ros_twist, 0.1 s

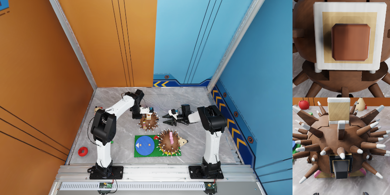R 350 -79 55, 0 98 -17, 100 0 1, 44. L 342 111 99, 1 -17 -99, -100 -6 0, 7. Camera -124 56 884, 65 0 -76, 0 -100 -1

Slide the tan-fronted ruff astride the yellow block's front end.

right_twist: {linear: {x: 0.000, y: 0.000, z: 0.000}, angular: {x: 0.00, y: 0.00, z: 0.00}}
right_gripper: {position: 0.044}
left_twist: {linear: {x: 0.001, y: -0.025, z: 0.002}, angular: {x: 0.00, y: 0.00, z: 0.00}}
left_gripper: {position: 0.000}
